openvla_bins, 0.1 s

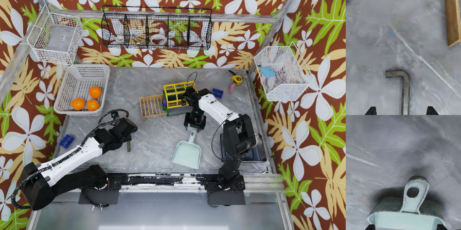R 102 76 980, -10 64 76, 98 20 -4, 54. L -253 83 929, -13 -14 98, 98 -16 11, 45. Camera 981, 2 -49 -87

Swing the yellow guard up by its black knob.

126 123 127 142 126 124 136 128 128 128 128 128 128 127
